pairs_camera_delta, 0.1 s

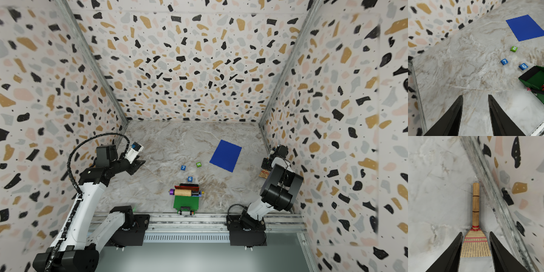R 414 199 924, 19 29 94, 92 29 -27, 45. L -331 123 743, 34 -7 94, 81 53 -25, 43. Camera 872, 4 -64 -76

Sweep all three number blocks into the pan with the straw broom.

R: position x=+3 y=-12 z=+3 rotation rx=+3.0 ry=+0.5 rz=-0.2 grip=+1 | L: position x=-26 y=-1 z=-1 rotation rx=-6.1 ry=-6.8 rz=-9.7 grip=+1
